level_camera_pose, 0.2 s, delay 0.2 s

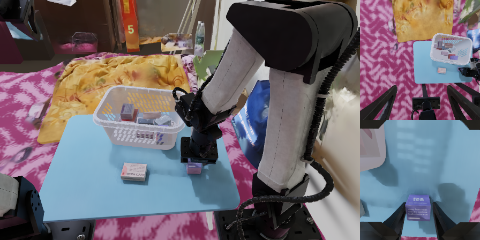R 70 547 408, -5 99 16, 100 5 1, 52. L -316 172 412, -1 90 43, 100 -1 6, 94. Camera 576, 3 67 74, 100 -5 0
R518637352495599516600505501052 L421543353499590543600499506094

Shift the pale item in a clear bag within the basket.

R517629352495599516600505501061
